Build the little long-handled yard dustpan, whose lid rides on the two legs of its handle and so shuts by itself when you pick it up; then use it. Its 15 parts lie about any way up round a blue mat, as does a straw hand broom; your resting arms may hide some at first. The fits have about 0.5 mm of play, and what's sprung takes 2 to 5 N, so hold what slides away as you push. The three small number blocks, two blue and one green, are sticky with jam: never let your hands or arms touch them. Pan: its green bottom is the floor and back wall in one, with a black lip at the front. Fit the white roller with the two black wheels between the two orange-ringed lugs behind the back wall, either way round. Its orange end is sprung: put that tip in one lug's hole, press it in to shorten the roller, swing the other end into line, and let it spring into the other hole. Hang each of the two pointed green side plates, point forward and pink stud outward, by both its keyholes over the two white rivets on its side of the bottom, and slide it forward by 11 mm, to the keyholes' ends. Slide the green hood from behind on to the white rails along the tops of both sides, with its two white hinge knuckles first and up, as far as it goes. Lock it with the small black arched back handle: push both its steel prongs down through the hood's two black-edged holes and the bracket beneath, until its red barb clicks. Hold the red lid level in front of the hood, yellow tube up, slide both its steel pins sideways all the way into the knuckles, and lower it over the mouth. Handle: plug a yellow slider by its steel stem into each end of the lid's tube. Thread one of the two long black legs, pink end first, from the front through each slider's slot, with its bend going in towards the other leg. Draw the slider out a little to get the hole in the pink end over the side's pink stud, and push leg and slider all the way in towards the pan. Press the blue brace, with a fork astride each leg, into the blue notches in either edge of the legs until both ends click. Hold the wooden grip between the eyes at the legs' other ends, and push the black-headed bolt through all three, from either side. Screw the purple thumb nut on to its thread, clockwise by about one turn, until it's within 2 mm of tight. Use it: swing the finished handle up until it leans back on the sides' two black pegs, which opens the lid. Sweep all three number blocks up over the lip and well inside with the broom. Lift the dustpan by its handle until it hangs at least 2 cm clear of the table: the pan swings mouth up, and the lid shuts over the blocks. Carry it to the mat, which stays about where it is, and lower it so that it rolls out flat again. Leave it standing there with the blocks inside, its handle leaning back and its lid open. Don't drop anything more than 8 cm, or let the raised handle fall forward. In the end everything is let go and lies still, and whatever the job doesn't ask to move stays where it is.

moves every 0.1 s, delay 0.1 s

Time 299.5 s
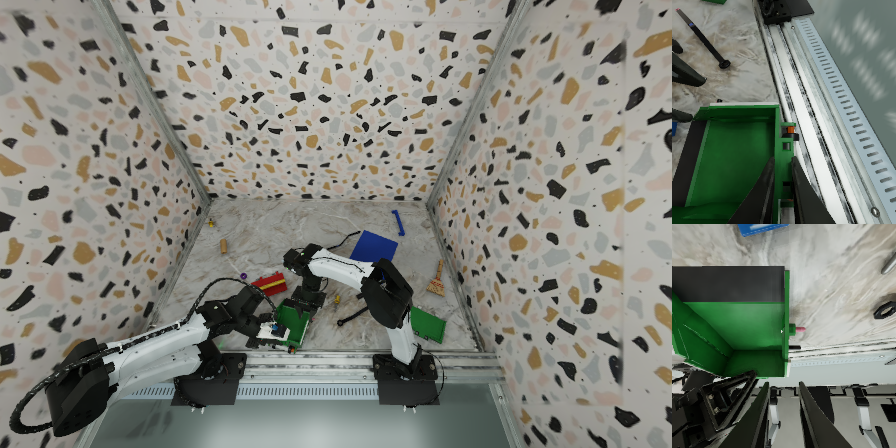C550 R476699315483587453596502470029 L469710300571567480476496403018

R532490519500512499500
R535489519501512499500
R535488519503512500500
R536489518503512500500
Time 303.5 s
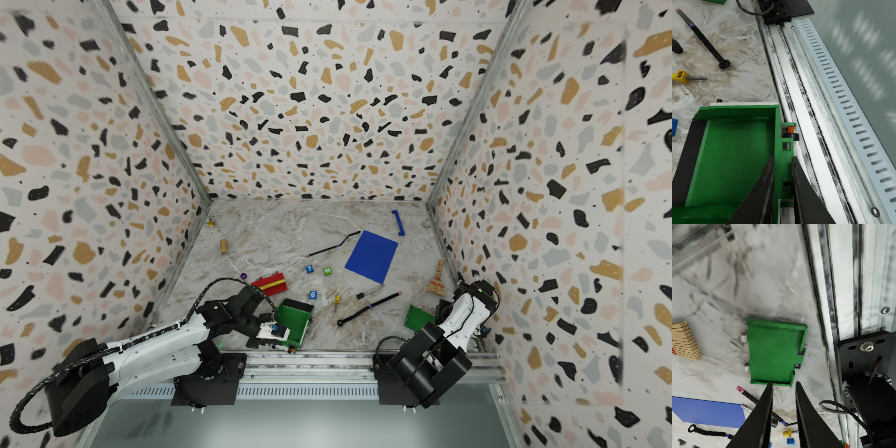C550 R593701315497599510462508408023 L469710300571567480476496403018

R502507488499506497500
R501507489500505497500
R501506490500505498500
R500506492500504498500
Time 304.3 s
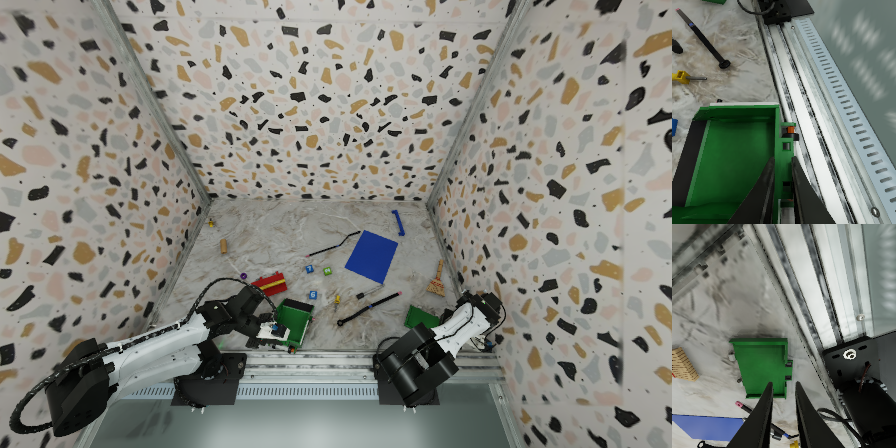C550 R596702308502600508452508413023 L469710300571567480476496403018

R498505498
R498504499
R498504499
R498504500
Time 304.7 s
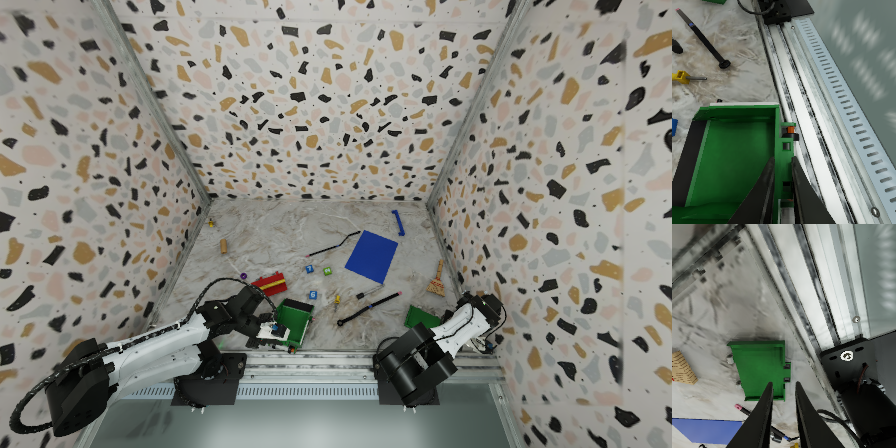C550 R596703308502600507451507413023 L469710300571567480476496403018

R498504500
R498504500
R497504500
R497504500
R498503500
R499502500
R499503500
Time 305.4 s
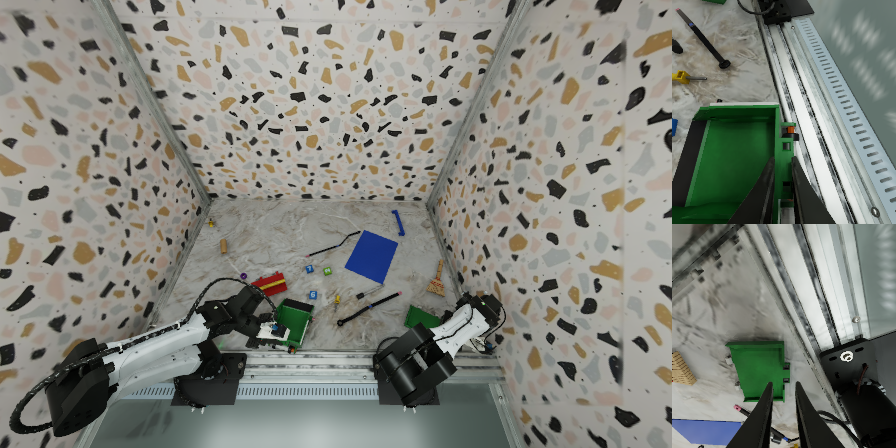C550 R596703307502600507451507413023 L469710300571567480476496403018

R498503500
R498502500
R498502500
R498502500
R498502500
R498502500
R498502499
R498502500
R499502500
R499502500
R499502500
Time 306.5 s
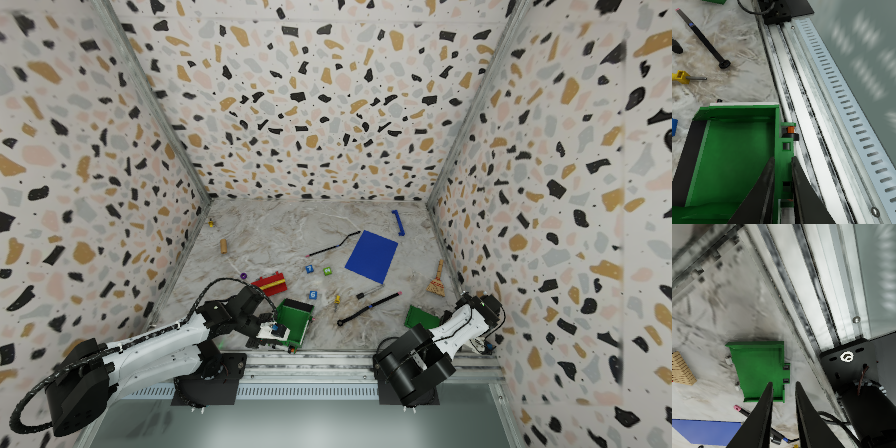C550 R596703307503600507451508413023 L469710300571567480476496403018

R499508500
R500513501
R500518501
R502519502
R503519503
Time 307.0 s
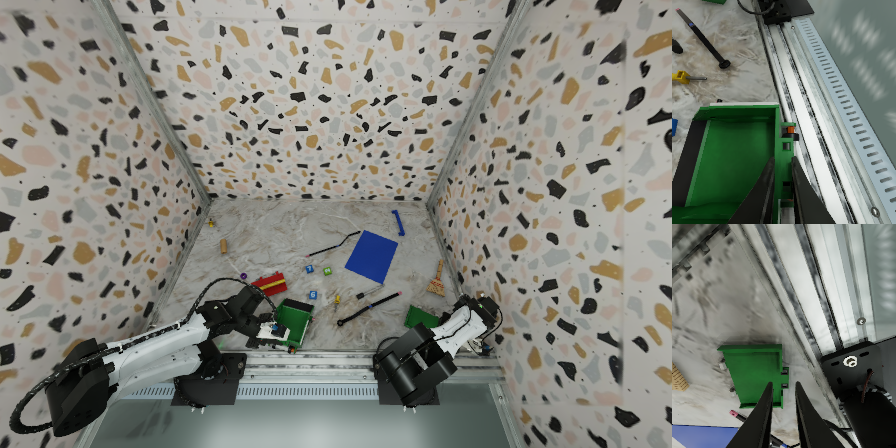C550 R596706307502600507451507413023 L469710300571567480476496403018

R503517504
R503515504
R503510503
R502508503
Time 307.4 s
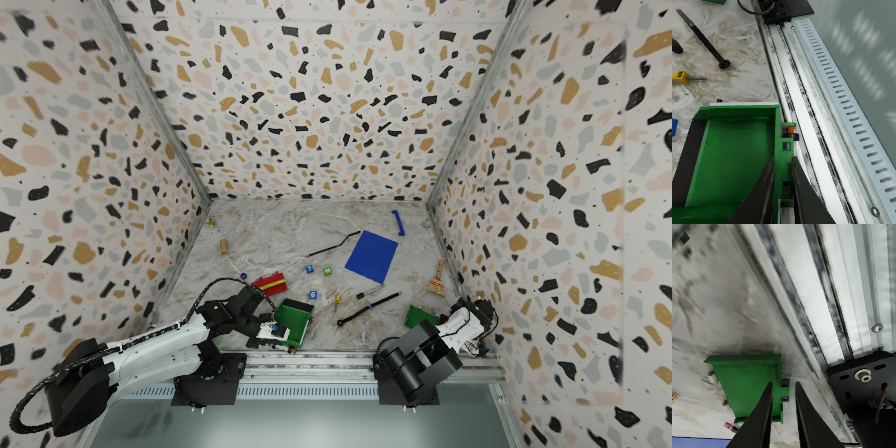C550 R596712307502600507451507413023 L469710300571567480476496403018

R502509503
R500511502
R500512502
R500510502
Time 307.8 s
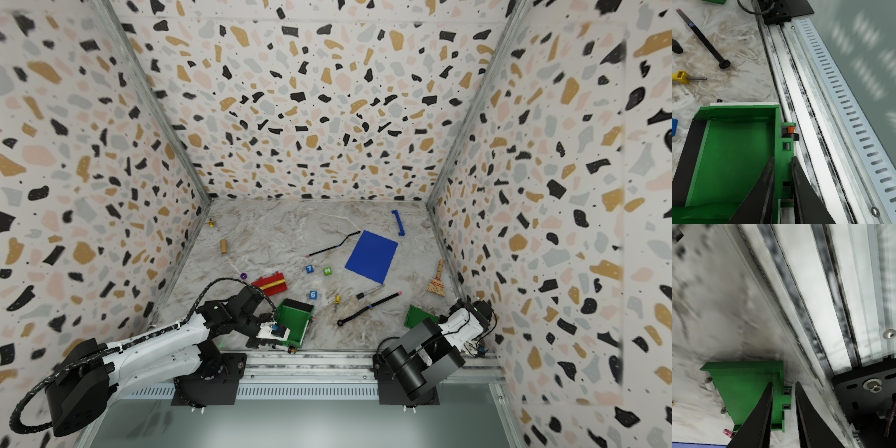C550 R597714307503600507451508413023 L469710300571567480476496403018

R500507503
R500504502
R499503502
R499503501
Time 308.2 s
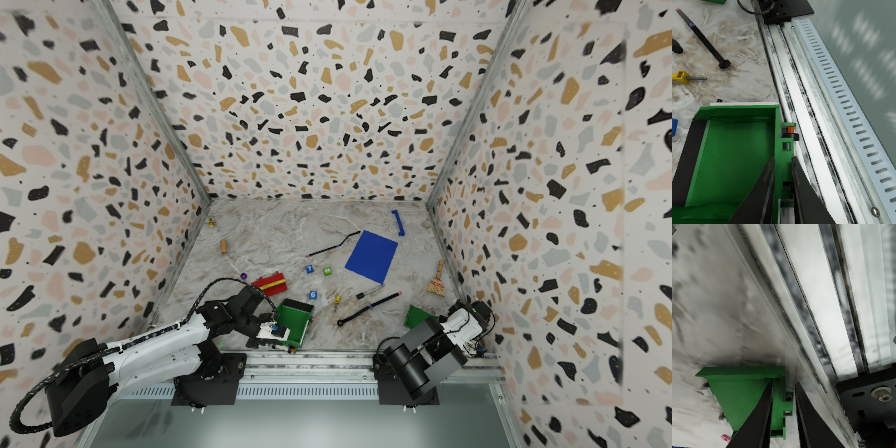C550 R597715308503600508451508413023 L469710300571567480476496403018

R498503501
R498503500
R498503500
R497503500
R497503500
R497503500
R498502500
R498502501
R498502501
R498502501
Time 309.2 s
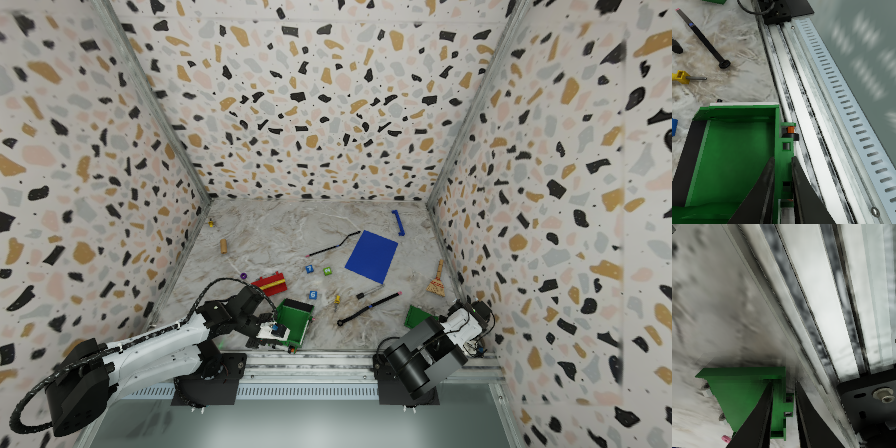C550 R597716308503600508451508413023 L469710300571567480476496403018

R498502500
R498502500
R498502500500500500478
R499501500500500500478
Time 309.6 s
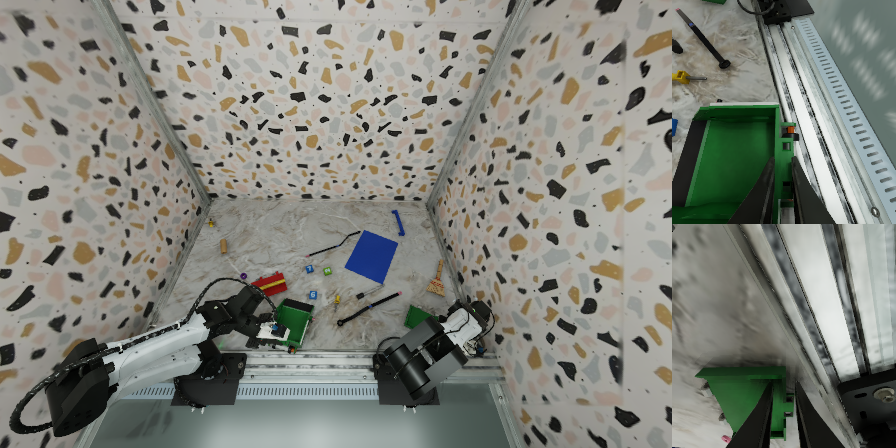C550 R597716308503600508451508413015 L469710300571567480476496403018

R499501500500500500493
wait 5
R499495500
R499490500
R499487500
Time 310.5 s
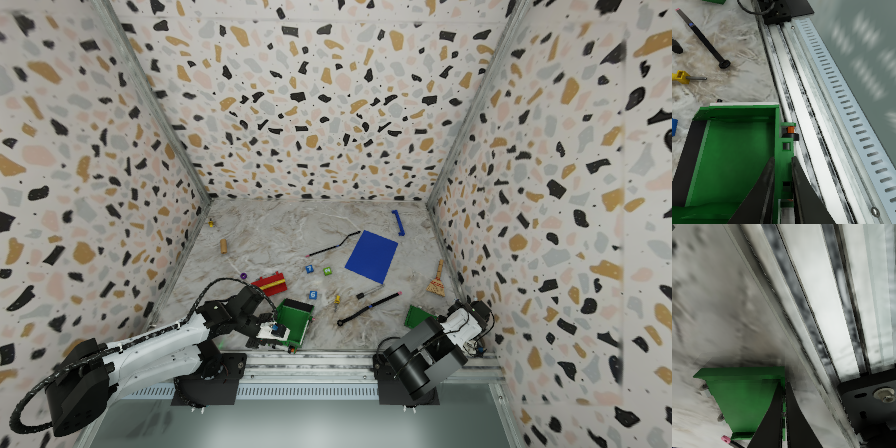C550 R597716308504600508451508413003 L469710300571567480476496403018

R500488500
R502486502
R503485502
R503483503
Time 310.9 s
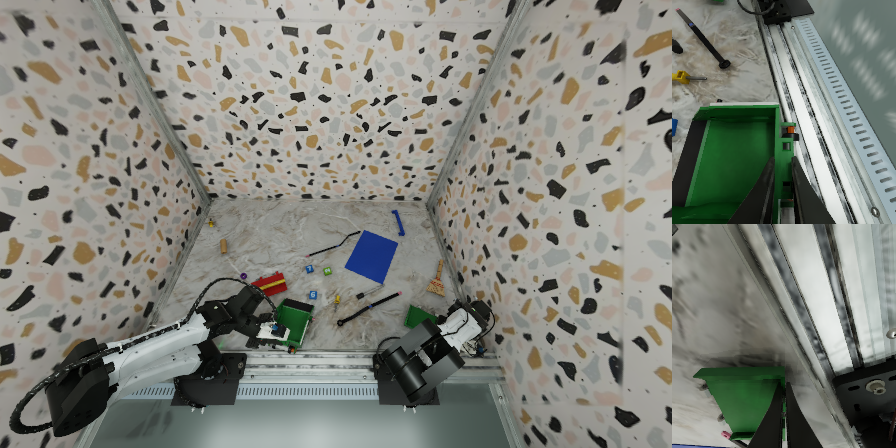C550 R596714308503600507451508413003 L469710300571567480476496403018

R503483502
R502483502
R502487502
R502489502
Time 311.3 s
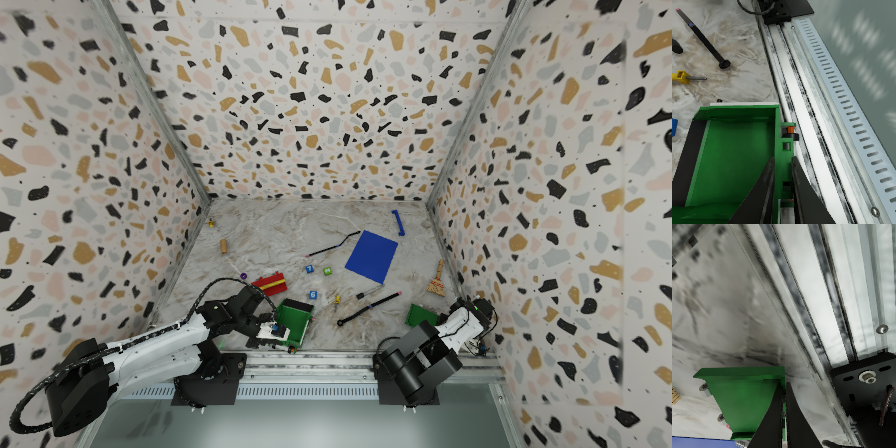C550 R596711308504600507451508413003 L469710300571567480476496403018

R502492502 L500500500500500500529
R503492502 L500500501500500500529
R503492502 L501499501500500500523
R504492503 L507492508504500496500
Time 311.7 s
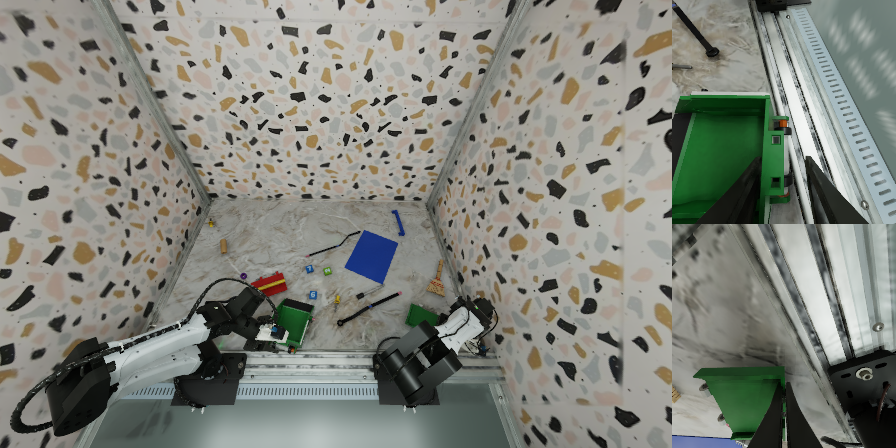C550 R596711308503600507451508413003 L466712298569569477476491403045

R504492503 L508492508504500495500
R504492503 L508492508504500495500
R504492503 L508492508504500495500
R504492503 L508492507504500495500
R503493502 L508492507504500495500
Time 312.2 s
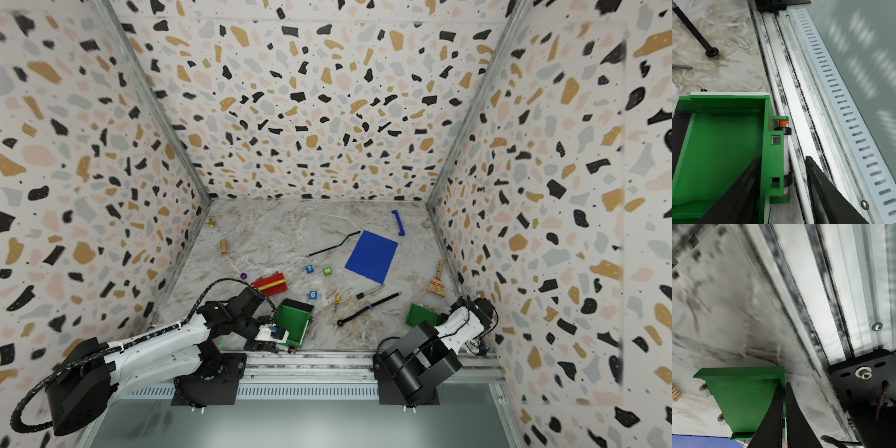C550 R596710308503600507451508413003 L466712298569569477476491403045

R501496501 L508492507504500496500
L508492508504500495500
L508492508504500495500
L508492508504500495500
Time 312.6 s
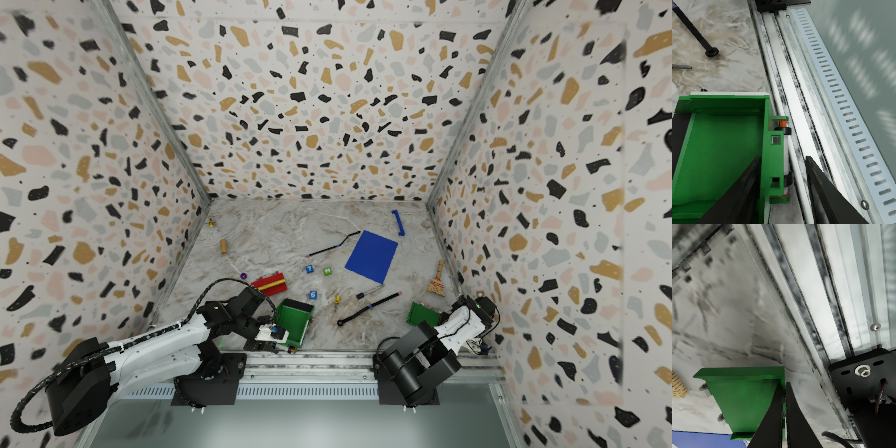C550 R597709308504600508451509413003 L466712298569569477476491403045

L508492507504500495500
L508492507504500495500
L508492507504500495500
L508492508504500495500
L508492508504500495500
L508492507504500496500
L508492507504500496500
L508492507504500496500
R503495514505499499498 L508489511505500494500
R506490529509497498498 L509485513507500493500
R508486539513496497498 L510482515508500492500
R507485545515496497498 L507480515507500492500
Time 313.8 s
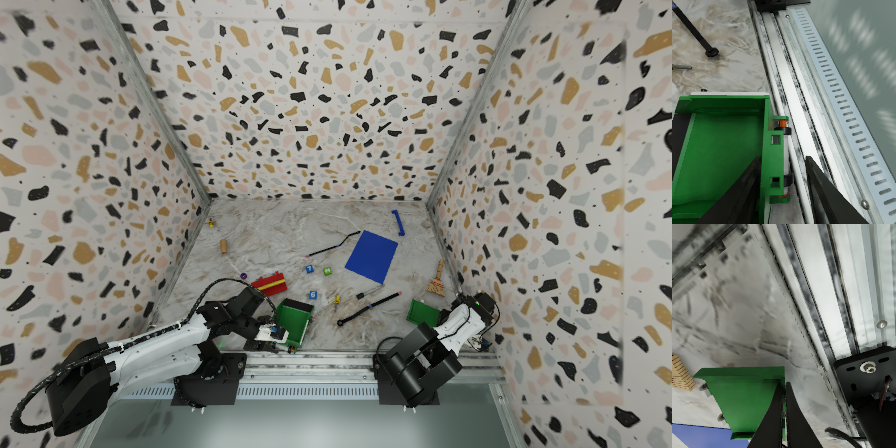C550 R597706312505599511453512412003 L466712298569569477476492403045

R505484546517497498498 L505478515506500493500
R504483548517497499498 L504477514506501493500
R504487537514498500498 L506477511506502493500
R502486538514497500498 L507476511507502492500
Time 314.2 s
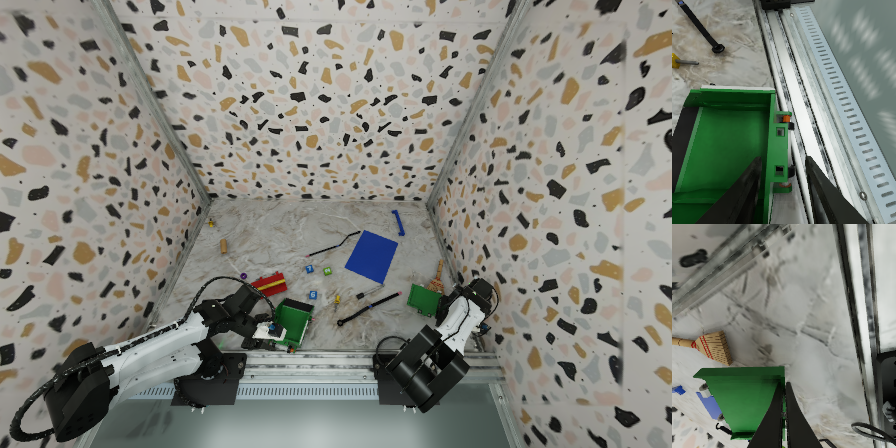C550 R598700324507597525458525413003 L464711300568570478478491403045

R499484540515496501498 L506475511507502492500
R497480547517494501498 L506473513507502491500
R499484538514496500498 L508474513507503491500
R497483538514496501498 L508474512507503491500
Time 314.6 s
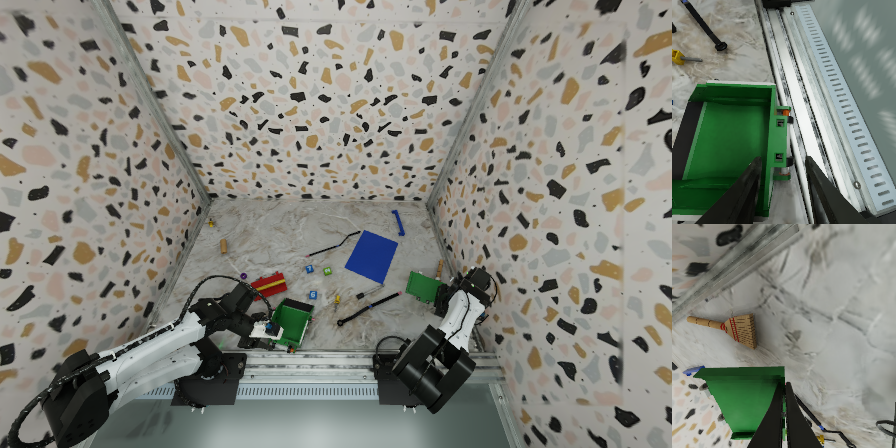C550 R597695334505593536462535414003 L462710300568570479479492403045

R494481540514495501498 L507474511506503491500
R492477547516493502498 L506473512506503491500
R495481539514495501498 L509474512507503490500
R494480538514494501498 L508475511507504490500
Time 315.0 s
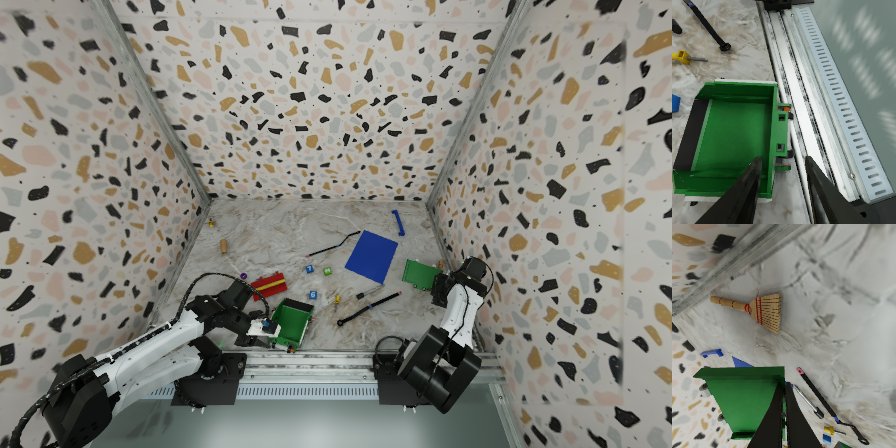C550 R595690344502589545466543416003 L460708301568571479479492403045

R491479540515493502498 L507475511507503491500
R488475547517491502498 L506473513507503491500
R492479539514493501498 L508474512508503490500
R491479539514492501498 L510475514505500491500
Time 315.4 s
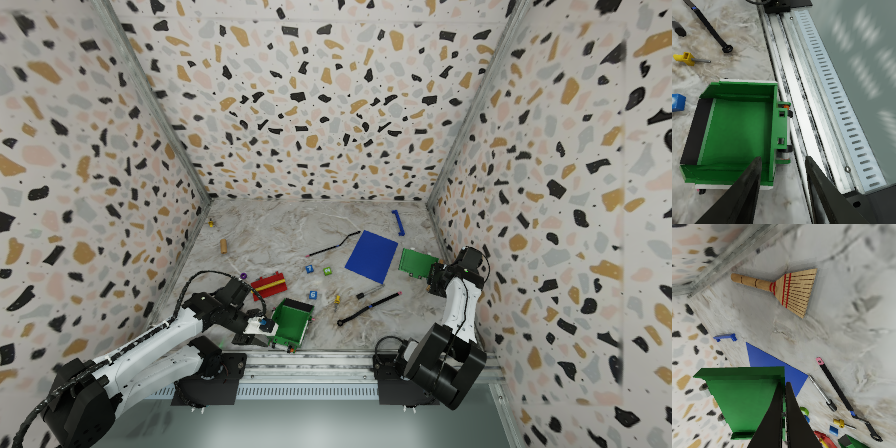C550 R591685353497584553471550419003 L459706301568570479478492403045

R489477541515491501498 L512476516503497492500
R485474547516489502498 L514474520501495492500
R489478538514492501498 L514476519502496492500
R488477539515491501498 L514476519500494492500
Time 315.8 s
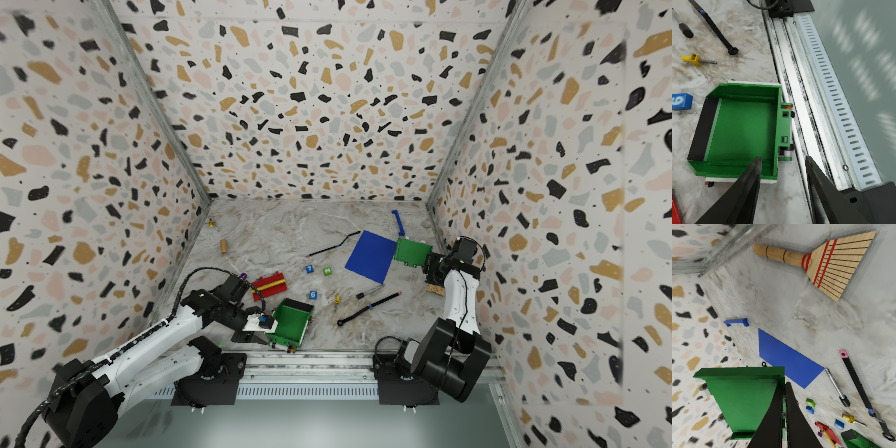C550 R587680363490580560476557421003 L459704303568570479481490402045

R486477541515490501498 L514475520499492492500
R482474548516488501498 L514473523498490493500
R487478540514490501498 L514475521499492493500
R485477539515490501498 L514475522498491493500
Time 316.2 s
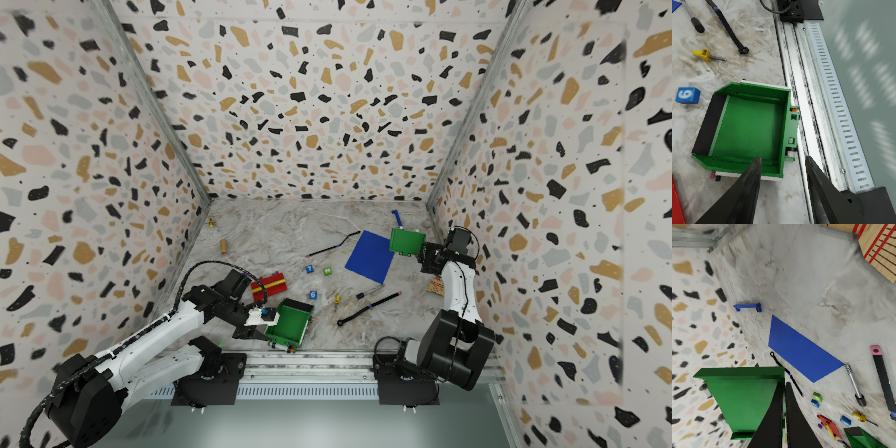C550 R582675372484574565482562424003 L459702305569570480488484402045

R483477540516489501498 L514475524497490493500
R477474546517487501498 L514473527496488493500
R483477538515489500498 L514475524499491492500
R482477538515489500498 L513475523498490492500
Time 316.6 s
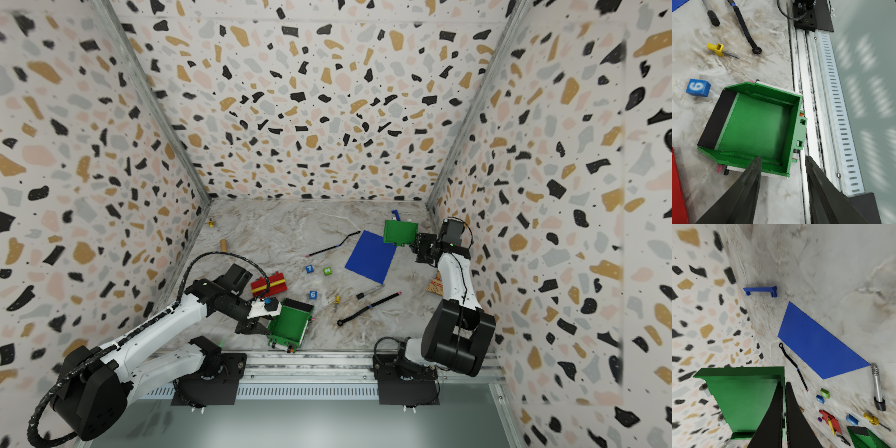C550 R576672381476569568488568427003 L460700309570569482499476403045

R479477539516488500498 L513474524497489493500
R473476545517486500498 L514471529496487493500
R479479536515489500498 L513474525498491493500
R479479536516489500498 L512475524498490493500
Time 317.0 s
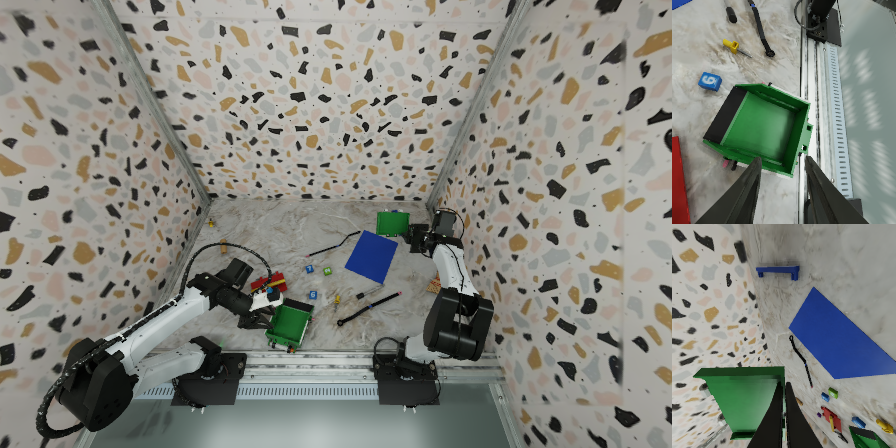C550 R569668390469564570494573432003 L460698312570569483510467406045

R477479537517488500498 L512475525497489493500
R470478543518485500498 L513473528496487493500
R476480535516488500498 L512475525498490492500
R475480534517488500498 L512476525498490493500
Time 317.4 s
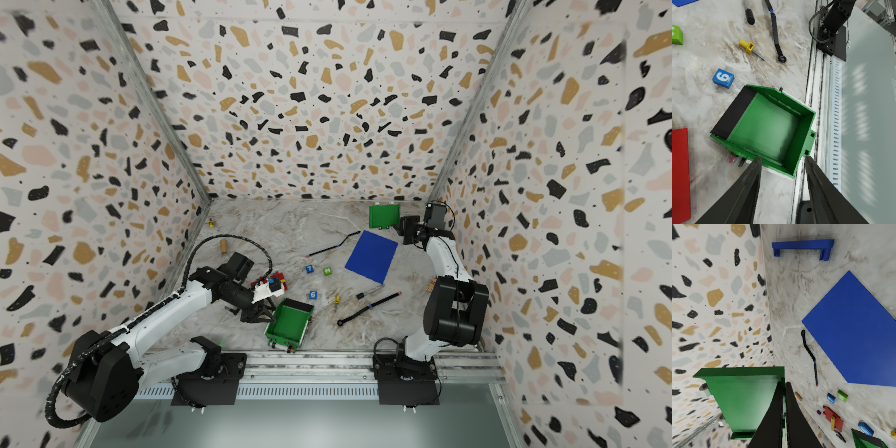C550 R562667399461558571500577437003 L461696316571569485520460411045

R473479534518487499498 L511476526497489493500
R466479540519484499498 L512474530496488493500
R473481532517487499498 L511476526499491493500
R472483530517487499498 L511476526498490493500
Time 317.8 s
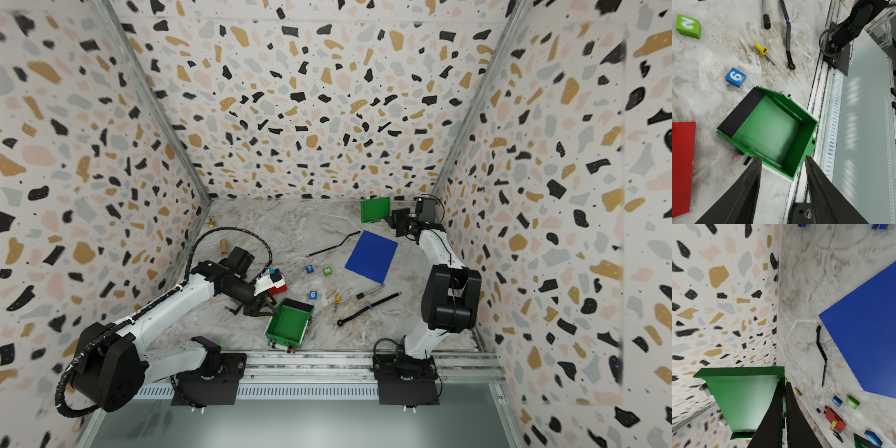C550 R553665407453553571506582443003 L461694320572568487530452417045

R470484530518487499498 L510476526497489493500
R463484536520485499498 L510475530496487493500
R471486528518487499498 L510477526499491493500
R470486526518487499498 L510477526499491493500
